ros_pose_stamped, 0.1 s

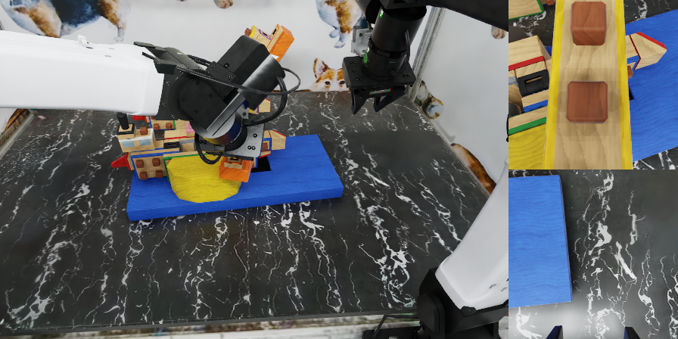R 348 -266 196, 31 -4 -95, 2 -100 5, 37. L 305 -32 155, 67 -15 -73, -23 -97 -1, 31. Camera -158 -35 505, 74 -4 -67, -6 -100 0
right_pose: {position: {x: 0.3476, y: -0.2663, z: 0.1963}, orientation: {x: 0.987, y: 0.015, z: 0.156, w: 0.024}}
right_gripper: {position: 0.0366}
left_pose: {position: {x: 0.3048, y: -0.0318, z: 0.1547}, orientation: {x: 0.923, y: -0.110, z: 0.368, w: 0.040}}
left_gripper: {position: 0.0311}

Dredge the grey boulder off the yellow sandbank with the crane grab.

right_pose: {position: {x: 0.3477, y: -0.2663, z: 0.1964}, orientation: {x: 0.987, y: 0.015, z: 0.156, w: 0.024}}
right_gripper: {position: 0.0364}
left_pose: {position: {x: 0.3023, y: -0.0405, z: 0.1547}, orientation: {x: 0.927, y: -0.055, z: 0.370, w: 0.023}}
left_gripper: {position: 0.0000}
